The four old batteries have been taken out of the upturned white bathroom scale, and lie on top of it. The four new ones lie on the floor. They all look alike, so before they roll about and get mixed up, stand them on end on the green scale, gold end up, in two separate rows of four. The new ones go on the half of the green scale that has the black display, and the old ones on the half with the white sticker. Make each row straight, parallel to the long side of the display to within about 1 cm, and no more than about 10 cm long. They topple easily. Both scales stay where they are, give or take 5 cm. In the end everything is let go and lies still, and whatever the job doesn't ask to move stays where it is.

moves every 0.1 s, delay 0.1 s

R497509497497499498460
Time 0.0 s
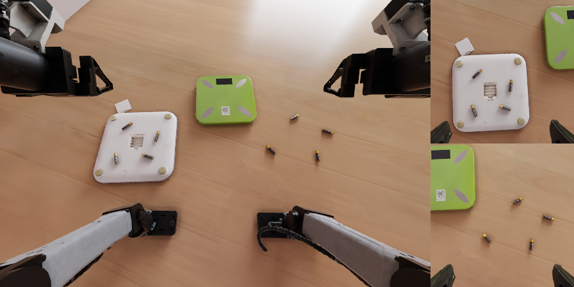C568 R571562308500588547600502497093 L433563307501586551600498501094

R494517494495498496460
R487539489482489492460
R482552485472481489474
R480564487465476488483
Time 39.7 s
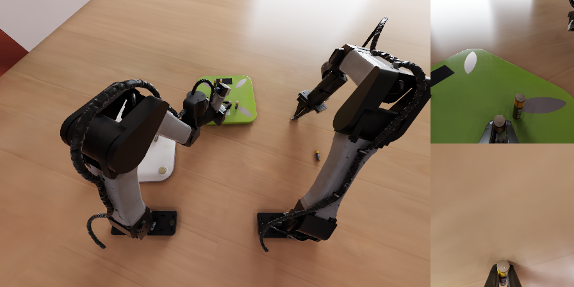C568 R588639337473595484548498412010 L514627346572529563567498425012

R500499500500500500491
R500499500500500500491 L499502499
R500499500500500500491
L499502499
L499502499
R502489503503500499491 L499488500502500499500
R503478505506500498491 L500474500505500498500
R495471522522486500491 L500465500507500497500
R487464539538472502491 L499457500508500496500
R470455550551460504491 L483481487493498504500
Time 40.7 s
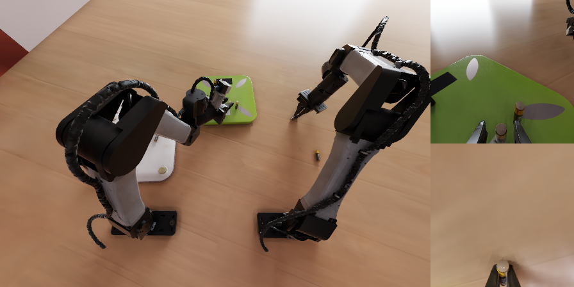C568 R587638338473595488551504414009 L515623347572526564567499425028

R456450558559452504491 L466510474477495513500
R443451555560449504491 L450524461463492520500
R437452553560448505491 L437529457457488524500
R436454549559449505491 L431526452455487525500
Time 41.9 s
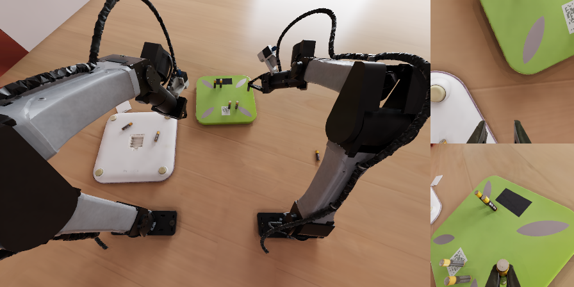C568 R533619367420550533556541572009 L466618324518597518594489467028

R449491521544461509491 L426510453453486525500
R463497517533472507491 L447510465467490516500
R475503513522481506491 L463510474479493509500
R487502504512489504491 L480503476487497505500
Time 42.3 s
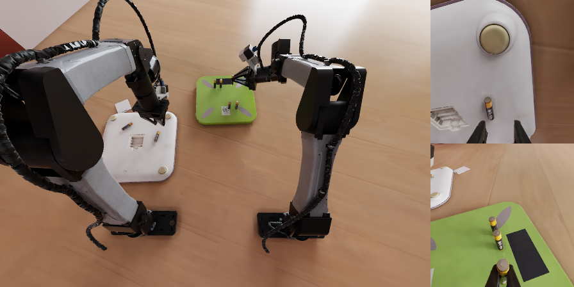C568 R517620375409536519524511596009 L446624319498599483599499484028

R494497502507494504491 L489497480491499503500
R496492500505496503491 L494496480491500502500
R496490501505497503491 L496496480491500501500
R496490501504497503491 L496496480491500501500
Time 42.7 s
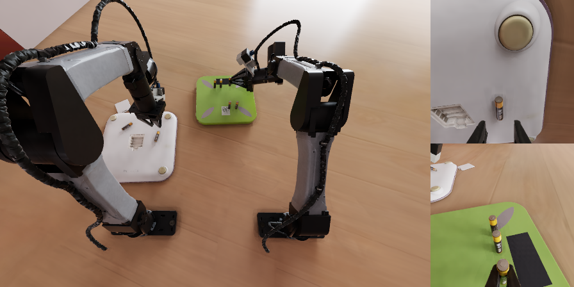C568 R516623375407534516520507598009 L443625318496598481599501486028

R496490501504497503491 L496496480491500501500
R497491502504498503491 L496497481492500501500
R497495501502498502491 L496497484493500501500
R498499500 L498498488495500501500
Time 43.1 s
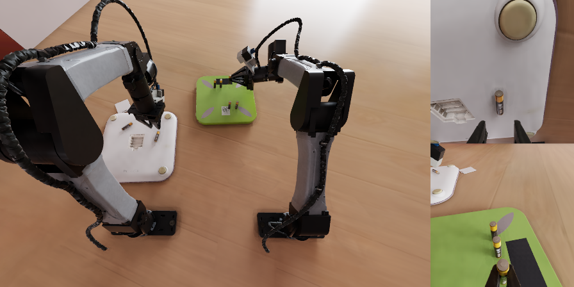C568 R516620376406532515518504598009 L443624316496597477599501486028

L499498493497500500500
R499502499 L500499496
R500503499
R500503499
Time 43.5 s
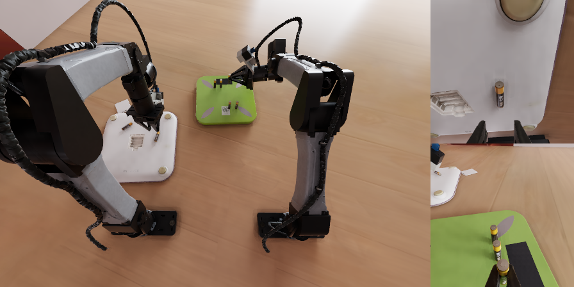C568 R515619376406531515517503599009 L442624313495596473599501486028

R501503500
R501502500 L501499502
L500499502
L500499502
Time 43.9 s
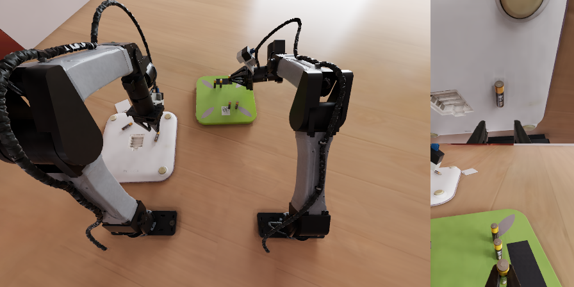C568 R515620375406531514517504599009 L442624313495596473599501486028

L500499502
L501499502
L501499502
L500499502
L500499502
L500499502
L500499502
R497506501 L501509506502500500500
R495512503 L501518510503501500500
R495515502 L501525507
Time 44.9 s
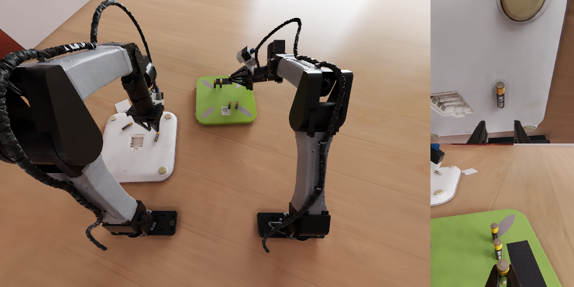C568 R515620376406531515517504599009 L442624314495596474599501486028

R495517499 L501529501499501500500
R496513498 L501527496496500501500
R498510498 L501522495495500501500
R498507499 L501516496496500500500
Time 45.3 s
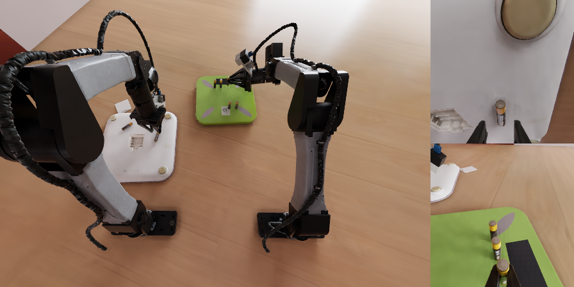C568 R514623376406531515516502599009 L442629314495597475599501486028

R499507498 L501512496496500500500
R499507498 L501510497497500500500
R499507498497501500491 L501510496496500500500
R499506498 L501510496496500500500
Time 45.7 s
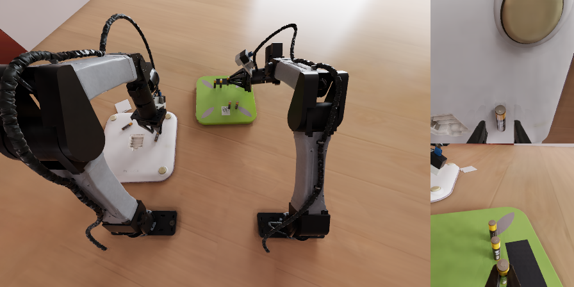C568 R514623376406530515516502599009 L442630314495597475599501486028

R499504499 L501510496496500500500
R499502500 L501508497497500500500
L501505498
L500502499
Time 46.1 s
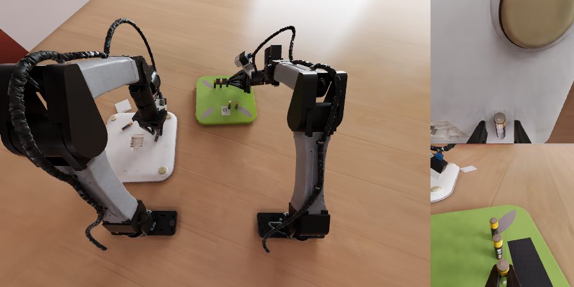C568 R513624376406530515517505599009 L442633314495596472599501486028

hold
hold
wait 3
R500499500500500500519 L500500500500500500472
R500499500500500500519 L500500500500500500472
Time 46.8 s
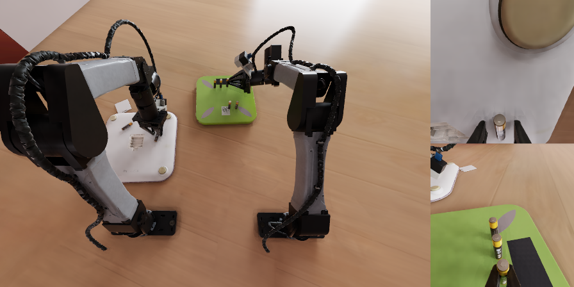C568 R513625376406531515517504598010 L442633313495596472599501486020

R500499500500500500516 L500500500500500500489
L500500500500500500492
L500500500500500500492
L500500499500500500492
hold
L500500500
R500486500503500500500 L500489503504500500492
R500472500505500500500 L500478506508500500492
R500463500507500500500 L522473523517509483492
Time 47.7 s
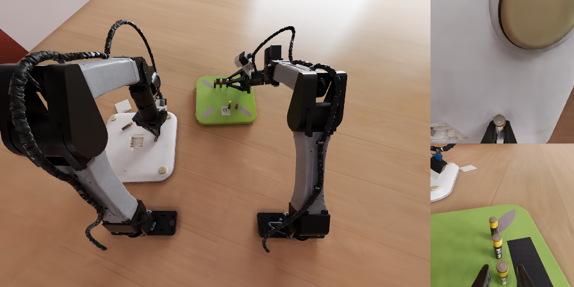C568 R513625375406531515517505598027 L442633313495596472599501486009

R500453501509500500500 L544469539526518466492
R514458491502505495500 L567464554536527454492
R527471480494510489500 L580461563542533448492
R547486462481518482500 L586456564546536449492
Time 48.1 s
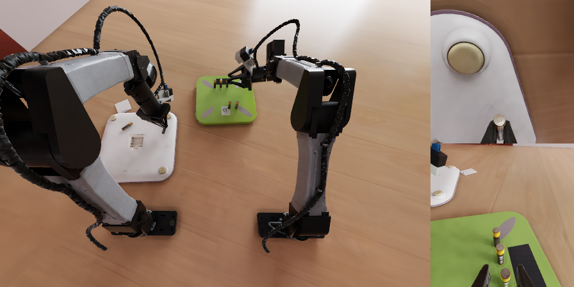C568 R514619373407533516518503598027 L453628322520598490593478469009

R563495453473525477500 L588451561549538450492
R572499444468530474500 L589448553551540452492
R573499441466531473500 L587448545553541454492
R570501438465530473500 L582455536553541456492
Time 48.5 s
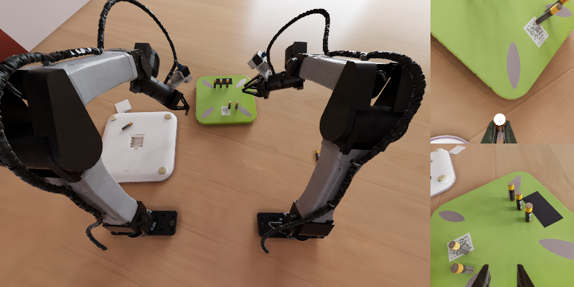C568 R532618358421557524543523587027 L476620338561578513562463430009

R568504436465530473500 L577464528552541458492
R568507432464530473500 L568480518547537462492
R569506430464531473500 L559490510542533467492
R568505432465531473500 L541504501528523476492
